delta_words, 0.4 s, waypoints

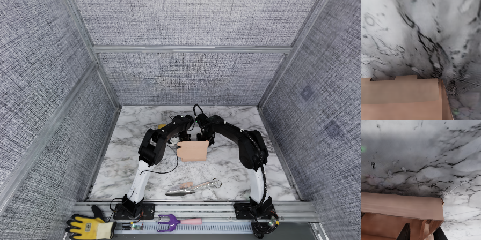R 136 838 476, -14 99 -2, 99 14 2, 26. L 42 865 469, 21 96 -19, 24 13 96, 0. Camera 881, 0 77 64, 100 0 0

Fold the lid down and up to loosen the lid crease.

R right 24 down 15 near 13 tipnear 3 tipright 7 close 1 L tipaway 0
